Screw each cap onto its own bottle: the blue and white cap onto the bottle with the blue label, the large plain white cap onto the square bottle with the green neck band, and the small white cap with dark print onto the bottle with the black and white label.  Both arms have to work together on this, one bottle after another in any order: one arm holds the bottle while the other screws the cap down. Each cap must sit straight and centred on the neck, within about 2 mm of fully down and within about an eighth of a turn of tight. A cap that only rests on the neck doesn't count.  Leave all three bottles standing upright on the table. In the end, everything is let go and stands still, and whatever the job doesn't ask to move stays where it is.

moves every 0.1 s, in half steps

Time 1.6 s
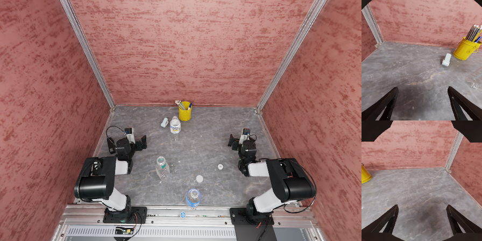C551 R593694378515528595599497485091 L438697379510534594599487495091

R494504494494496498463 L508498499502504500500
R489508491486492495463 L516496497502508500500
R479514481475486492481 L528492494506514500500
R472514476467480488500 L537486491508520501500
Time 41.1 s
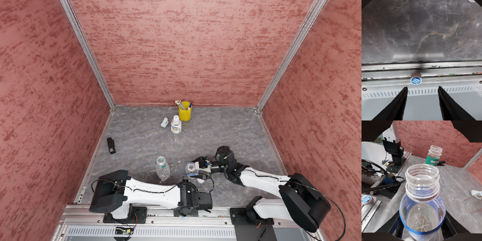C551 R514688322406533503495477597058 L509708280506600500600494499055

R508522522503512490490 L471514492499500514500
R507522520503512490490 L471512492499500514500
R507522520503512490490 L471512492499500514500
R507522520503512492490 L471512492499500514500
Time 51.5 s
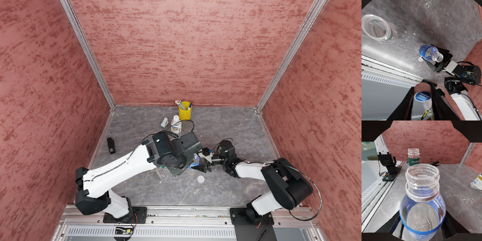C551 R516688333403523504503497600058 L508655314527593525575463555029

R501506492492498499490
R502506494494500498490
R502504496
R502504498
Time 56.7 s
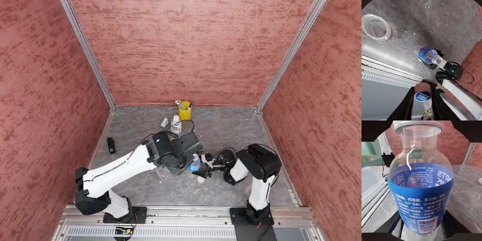C551 R518699330401511501502503600061 L508655314527593525575463555029

R500472500
R494468496508500495490
R489472493513502489490
R487484487517502481490
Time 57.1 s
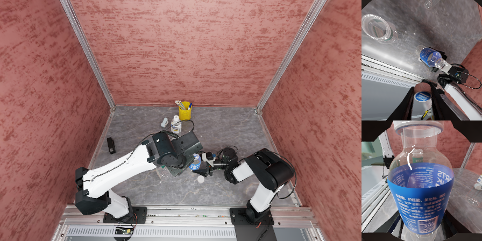C551 R518692330401512502502497600061 L508655314527593525575463555029

R485496485518504475490
R487508487518504471490
R489514493516506469490
R490516497516506471490
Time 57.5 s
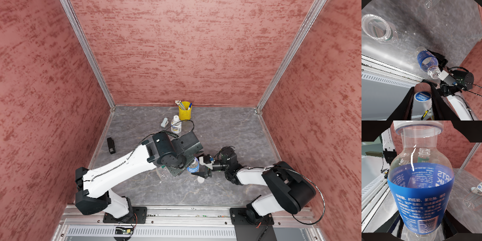C551 R516690326403522504501486599061 L508655314527593525575463555029

R492514497516506471490
R496512494518504471490
R496506496520504472490
R496504500515502481490
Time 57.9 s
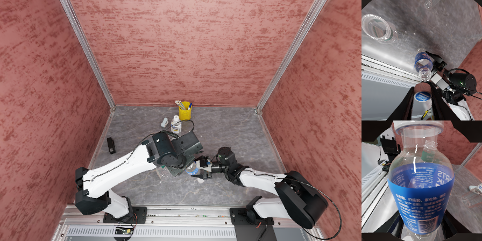C551 R516691324406534507500479598061 L508655314527593525575463555029

R496506504509502487490
R497504508505502492490
R493496509506502496490
R491490509506500500490
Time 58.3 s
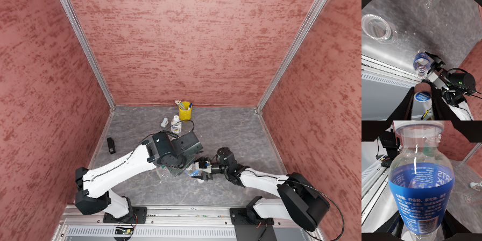C551 R517693323408538508500478598061 L508655314527593525575463555029

R489486509508500501490
R491486509506500502490
R494490504
R496494502
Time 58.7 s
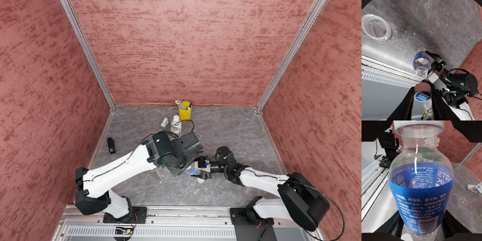C551 R515691325408538510500476597061 L508655314527593525575463555029

R500498500
R500500500
hold
L500518506
L501534510
L501536510
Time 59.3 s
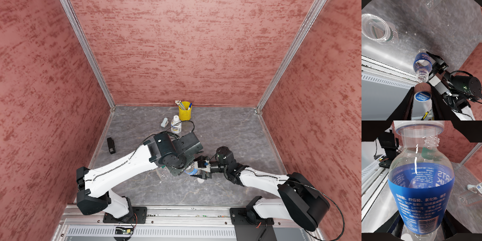C551 R515691325408538510500475597061 L507658315525594524575465556029

L505528508
L511516507502502494490
L508510505502502494490
L506512504
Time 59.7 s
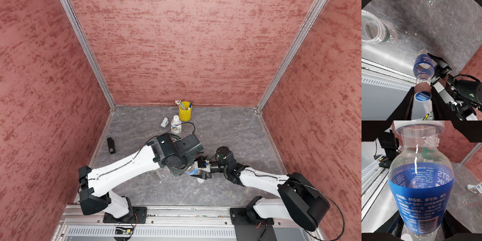C551 R515691325408538510500475597061 L509662316526594524575465556029

L506512504
L504516504
L504516504
L504516504
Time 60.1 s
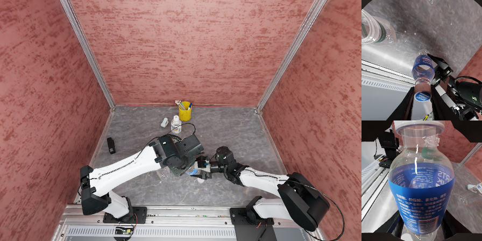C551 R515692324408538509500476597061 L509664317526594524575465556029

L504514504
R498494502 L504510502506512500490
R496492502 L504506502508522501490
R496490500504498504490 L504506500517550509490
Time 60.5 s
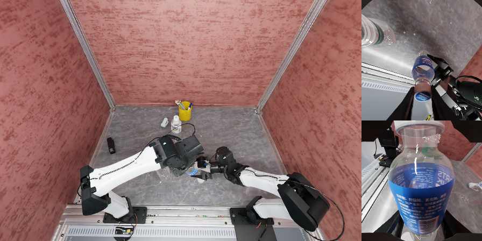C551 R516692324409540509500477597061 L509665317526593524579465551029

R496490500504498504490 L504506500523572516490
R496490502504498504490 L502506500528590522490
R496492502504498504490 L502506500532600524490
R496492500 L502506500532606526490
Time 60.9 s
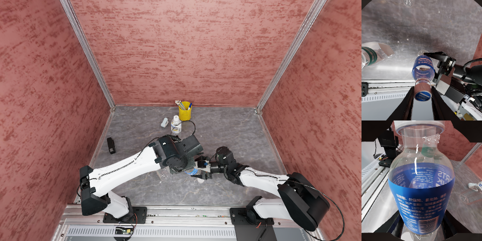C551 R516692325409539510500477597061 L509665317526593525595470512029

R496492500 L504506500532608528490
R498494498 L504508500524580520490
R498496498 L502508500515550513490
L502508500508526505490
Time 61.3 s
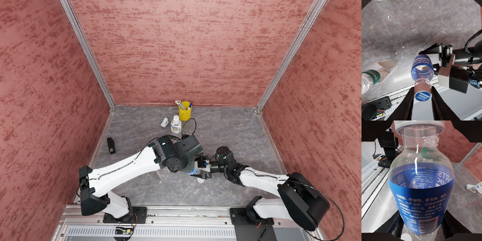C551 R515691325408538510500475597061 L509665317527593525594479474029

L502508500504514504490
L502508500502508502490
L502508500
L502508500
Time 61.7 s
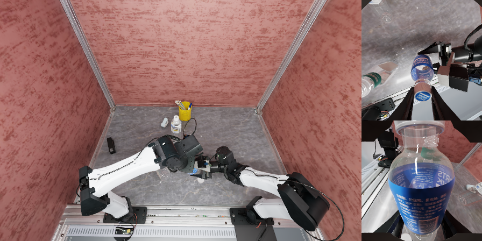C551 R515691325408538510500475597061 L509665317527593525593481469029

L502508500
L502506500
L502504500
R498496498
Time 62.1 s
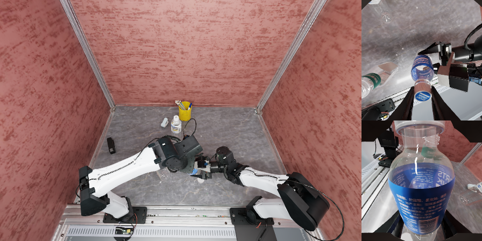C551 R516692325408539510500475597061 L509666317527593525593481469029

R498496498
R498496500
R498496498 L502502500511536509490
R498496498 L502502500524574520490
R498496500 L502502500532604528490
R498496500 L500500500536620531490
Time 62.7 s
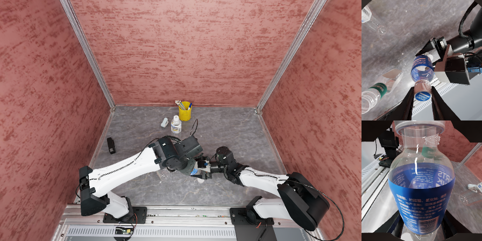C551 R516692324408539509500476597061 L509666317527593525580492440029

R498496500 L500500502539628535490
R500496502 L500500500541634535490
L500500500530598526490
L502500500519562517490
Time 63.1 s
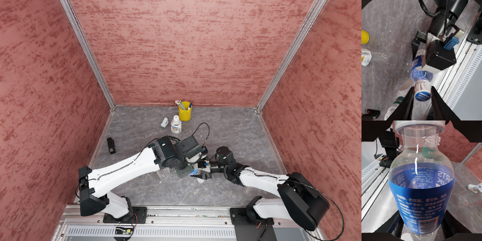C551 R515692324408538509499476597061 L509666317528593525537514408029

L502500500511532509490
L502500500504518506490
L502500500502510504490
L502500500502508502490
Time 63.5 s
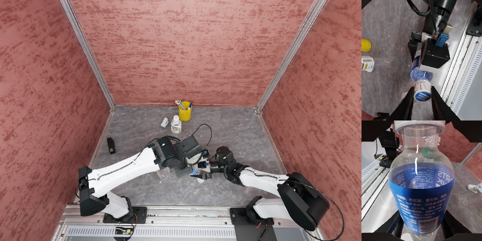C551 R515692324408538509499475597061 L509666317528593525528517405029

hold
hold
hold
hold
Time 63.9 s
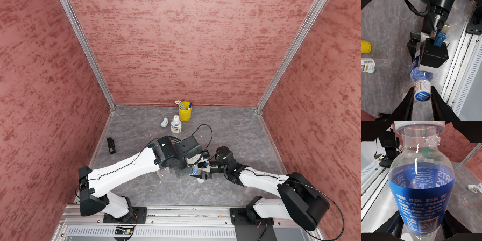C551 R515692324408538509499475597061 L509666317528593525526518405029

L500500502511536511490
L500500502522574521490
L500500502532606530490
L500500500537622533490
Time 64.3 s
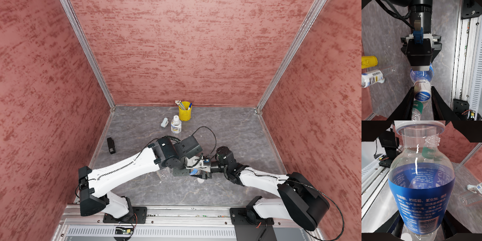C551 R516691325408538509499475597061 L509666317528593525492528404029

L500500502528592526490
L500500502517558517490
R497502488494496500490 L498502494511540513490
R497502484496494500490 L497502490507532512490
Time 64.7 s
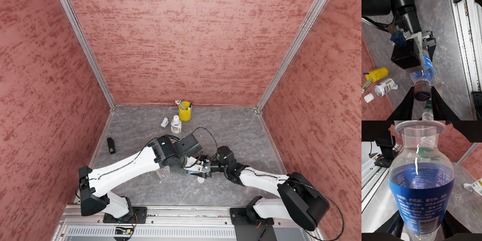C551 R516691327408538513503473596061 L509666319528592527471535411029

R497502484496492500490 L499502488505528510490
R497502484496494500490 L499502488503524508490
R497502484496494500490 L499502488503520508490
R497502484496494500490 L499502488500516506490
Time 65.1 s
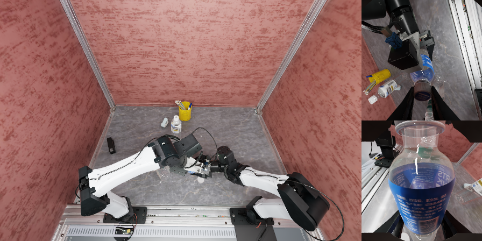C551 R516691326408538513502474596061 L509666319528592527465536414029

R497502486496494500490 L499502490500514504490
R499502490 L499502492498508502490
R500500494 L500502494
R500500494 L500502496
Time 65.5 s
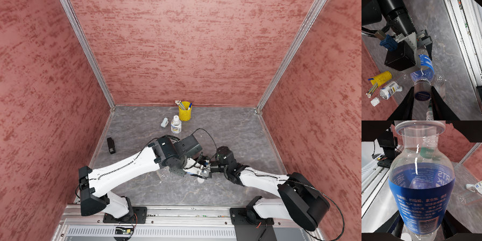C551 R516691325408538511501475597061 L509666318527593526460536416028

hold
hold
hold
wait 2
L500500500500500500514
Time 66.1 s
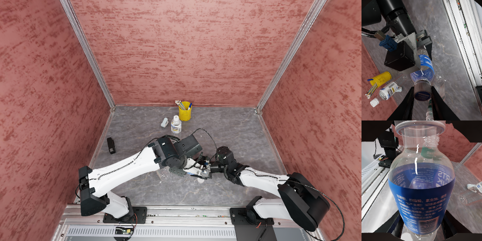C551 R516692325408538510500476597061 L509666318528593526460535415028

L500500500500500500513
L500500500500498500511
R510516525502514494490 L495494510502486498500
R512524531501518490490 L497490516504482494500
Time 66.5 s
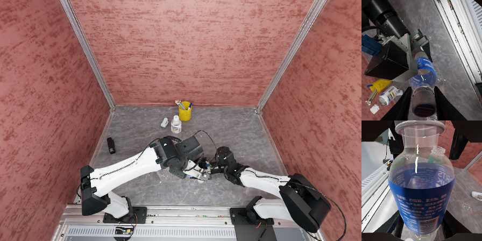C551 R514688321406534502493475597061 L509667316527594522453533418040

R510522531501518490490 L497490514504482494500
R510522527501516490490 L490466507504486494500
R510522527501516490490 L486442497504490496500
R504520532498520494490 L479416487504494496500
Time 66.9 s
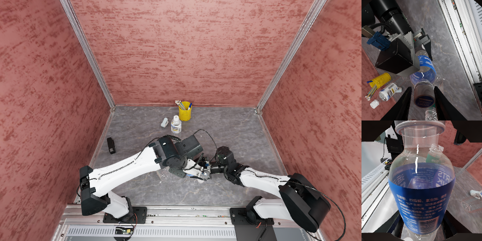C551 R514689322406535504495475597061 L508666317526594524457533416040

R497518536498522498490 L472400480502494496500
R492512535496522500490 L466408474
R481506545493532509490 L468442478485456493500
R474502558489542515490 L475478484471418484500
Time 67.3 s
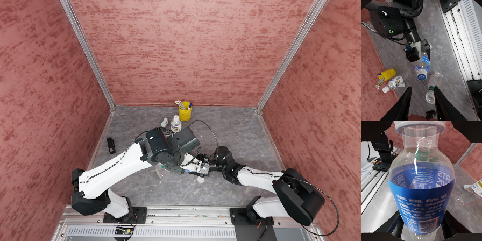C551 R512691329407534516507476597061 L506649314531591526468536412040

R465502565487550521490 L481504491460386477500
R465500571488554525490 L490504495456368469500
R467494575490558529490 L494502496455360465500
R470488578490558531490 L496500498455356463500
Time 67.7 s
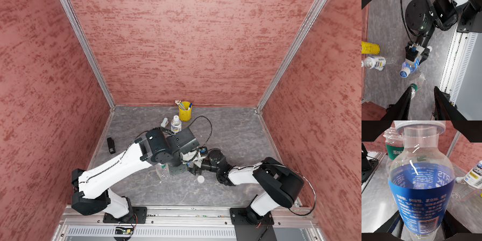C551 R506695337411529534530484594061 L504650313528593525529517406040

R472484580492560535490 L498500498455354461500
R472478578496558534490 L498500500457358463500
R484476559498546530490 L498498500468392472500
R490482551500540526490 L498498500479432483500
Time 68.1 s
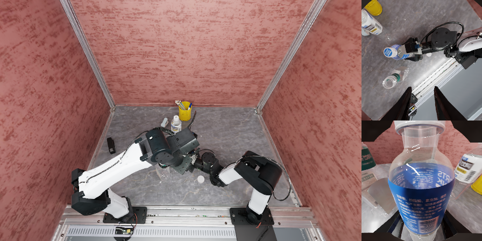C551 R501696346417521552552492585061 L504650313528593525579493439040

R495486544500536524490 L498498500489462491500
R491498539498534522490 L498498500494480496500
R494500530497530518490 L498498500498490498500
R498496524499524516490
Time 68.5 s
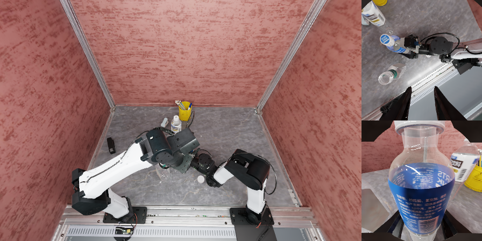C551 R499697352424516563563497578061 L504650313528593525585489448040

R503496516501516512490
R505504510501512508490
R504512504500508506490
R504516500498506504490
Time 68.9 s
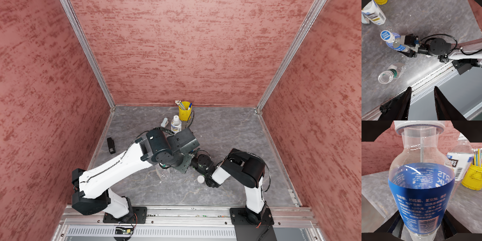C551 R499698353426513566566499575061 L504650313527593525585488449040

R504514500500504504490
R502506500 L500496500
R502506498 L500496500
R504506498
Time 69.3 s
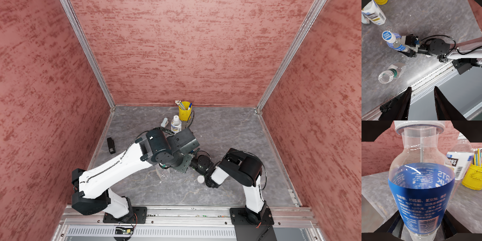C551 R499698353426512566566499575061 L504650313527593525585489449040

R504506498
R504508498
R504508498
R504506498
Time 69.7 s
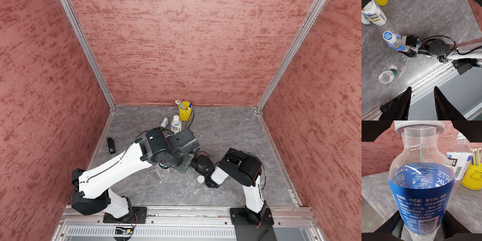C551 R499698354426511566567499574061 L504650313527593525585489449040

R504506498
R504508498
R504506498
R502506498
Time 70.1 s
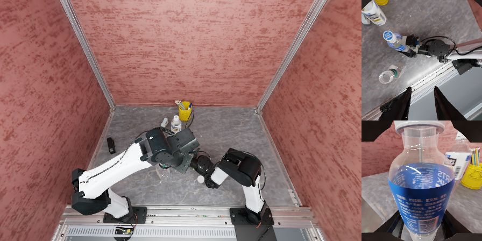C551 R499698354427511567568500574061 L504650313527593525585489449040

R502506498
R502506498
R502506498498500498531 L508500505500500500524
R502506498498500498531 L517500509500502502524
R513498487498500498527 L529504514498504504513
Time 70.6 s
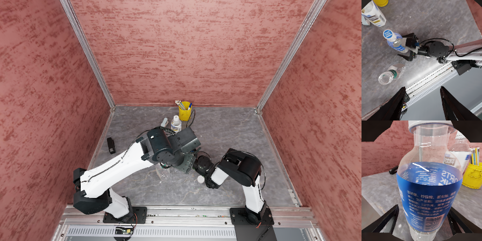C551 R499699353427511567568500574089 L505649314528593525585489449063

R522488478 L533506518498504506500
R539470463 L531510518498504506500
R549444456 L527508516498504506500
R551434454505500508500 L523508514498504506500
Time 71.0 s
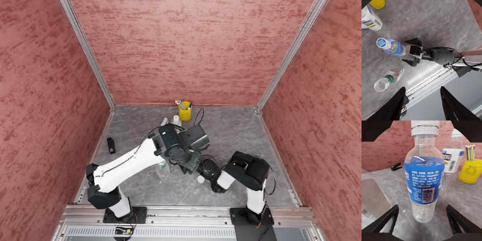C551 R507698346427514567567500574090 L512650317526594524585491448064

R536454449504502506500 L529510516498506506500
R520478442 L533516518499506508500
R500500438502502498500 L537522519497506508500
R492502440504504500500 L537528519497504510500
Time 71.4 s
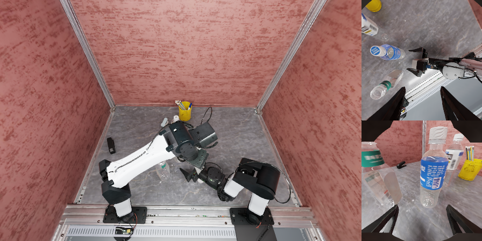C551 R510697336426517565566499575090 L517652319524594524584492446064

R484492449508508503500 L535538517495504512500
R482492451508512505500 L533546516493504515500
R483492457506514506500 L531562512491502515500
R485486461505516508500 L530574506489502517500
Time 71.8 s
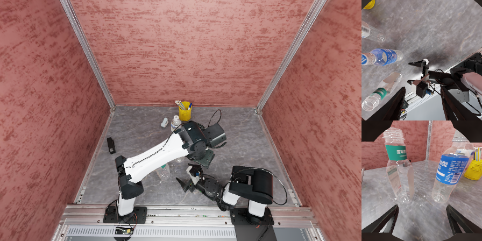C551 R505699324426516565565496576090 L524659322517596520583497445064

R488476469505516510500 L528584500489500515500
R486474471505518510500 L530594496487500513500
R489474485505516510500 L524578492487500511500
R485472485503516510500 L525580490486498507500
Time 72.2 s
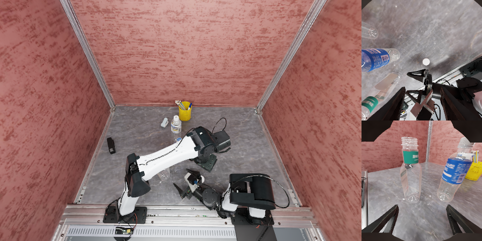C551 R502697317428513568568496573090 L527671322509598516583501444064

R483474485503516508500 L525584488486498507500
R483476483502514506500 L519580487486498507500
R481474481502514506500 L521588484484496507500
R483474481500516506500 L521592484484496507500
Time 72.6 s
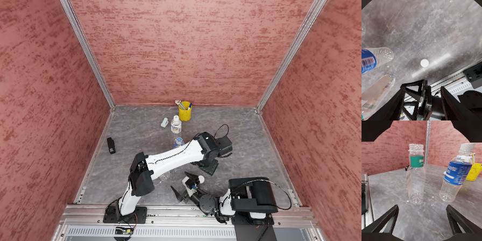C551 R499695312430510571571496570090 L530682321505599511583502444064

R483474483500514506500 L517584483484496505500
R481472485500514506500 L515590481484494505500
R481470489500516506500 L512594477484494505500
R483470491500514506500 L511582479486494505500
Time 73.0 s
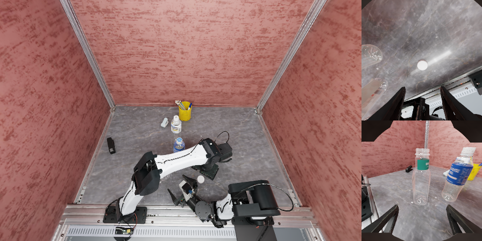C551 R496693308433509574574497567090 L532694319501600506584502445064

R482472499500514506500 L507580479486494503500
R486476507500512504500 L503572482488494503500
R485476511500512504500 L499566482488494503500
R486480507500508504500 L501552484490494503500
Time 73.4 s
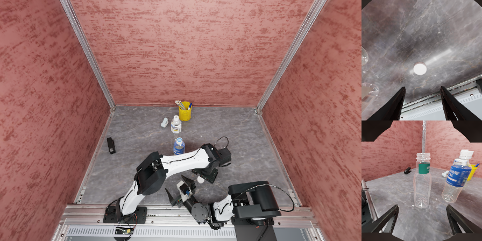C551 R494691308437508577577498563090 L532703318500600503585501447064

R483486513500506502500 L499542488492494503500
R481492517 L495534492492496503500
R479496522 L492532495492496503500
R479502522 L490532495492496505500
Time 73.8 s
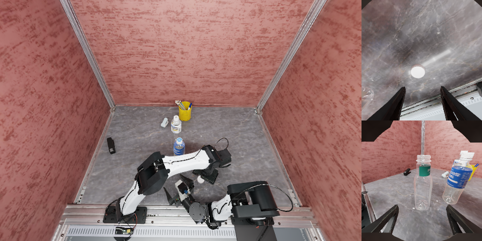C551 R492691309438507578578499562090 L534706317501600502585500447064

R479502522 L488532495492496505500
R477498520 L488530495492496505500
R477496518500500502500 L488530497492496505500
R479496516 L488528495494496504500
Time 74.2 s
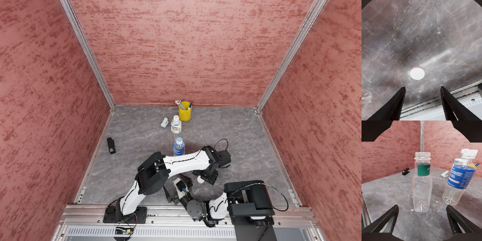C551 R491692312439508579579498561090 L534707317502600502585500447064

R483494511 L488526495494496506500
R486490507 L486524495492496507500
R486488507 L486520495492496507500
R488488507 L488518495494496506500
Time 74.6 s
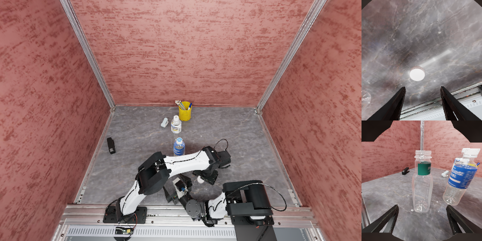C551 R490693312439508579579498561090 L534708317501600502585500447064

R488488507 L488518495494496504500
R490492505 L488516497494498504500
R494496502 L490512497494498504500
L494506500
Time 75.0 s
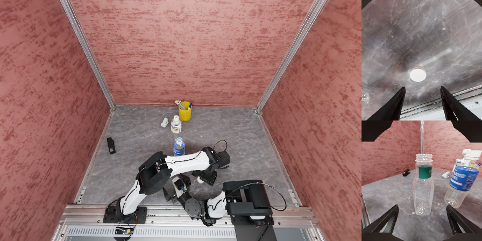C551 R489691313439507579579500561090 L533710317500600500586500448064

hold
hold
hold
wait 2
R486512523 L496510506
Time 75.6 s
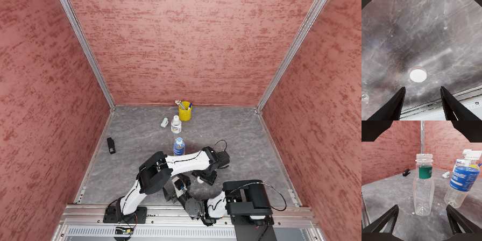C551 R489691313439507579579499561090 L532711317499600499586500448064

R471524542 L493520513
R464530553498502500500 L491530517
R472520532 L493526513
R474510522498496504500 L501524508
